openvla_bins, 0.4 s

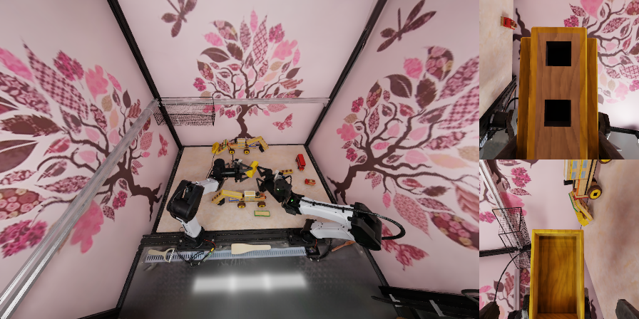R 109 84 771, -52 -55 65, 1 76 65, 91. L 60 75 782, 100 -2 4, 1 -77 -64, 52. Camera 871, 0 -64 -77

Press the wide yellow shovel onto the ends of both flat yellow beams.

121 112 145 126 126 128 252 128 129 128 128 128 128 29
